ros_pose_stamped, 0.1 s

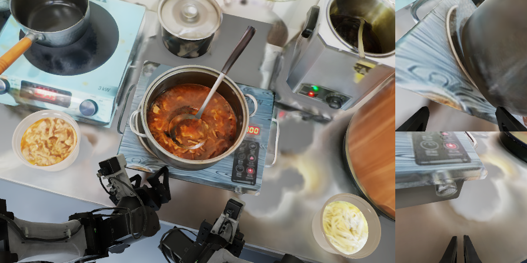R 190 -159 24, 77 -36 -52, -29 -93 21, 10. L 233 58 69, 89 -16 -43, 20 -71 68, 82. Camera 11 6 872, 41 -4 -91, 21 -97 13
right_pose: {position: {x: 0.1896, y: -0.1593, z: 0.0238}, orientation: {x: 0.869, y: -0.080, z: 0.460, w: 0.165}}
right_gripper: {position: 0.0096}
left_pose: {position: {x: 0.2330, y: 0.0582, z: 0.0690}, orientation: {x: 0.798, y: 0.277, z: 0.468, w: 0.261}}
left_gripper: {position: 0.0816}

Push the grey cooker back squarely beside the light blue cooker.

right_pose: {position: {x: 0.2064, y: -0.1292, z: 0.0368}, orientation: {x: 0.811, y: -0.100, z: 0.572, w: 0.070}}
right_gripper: {position: 0.0101}
left_pose: {position: {x: 0.2320, y: 0.0516, z: 0.0706}, orientation: {x: 0.799, y: 0.272, z: 0.456, w: 0.283}}
left_gripper: {position: 0.0820}
